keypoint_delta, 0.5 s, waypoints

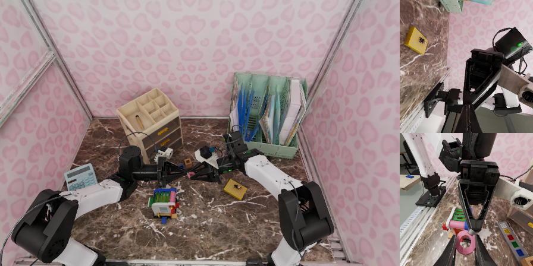R -29 696 381, -95 27 -18, -16 10 98, 25. L -67 697 389, 99 12 6, 11 -98 13, 3. Camera 912, -1 77 63, 100 1 0

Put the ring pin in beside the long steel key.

R500501499498501513502499486 L500501499502487503499512499
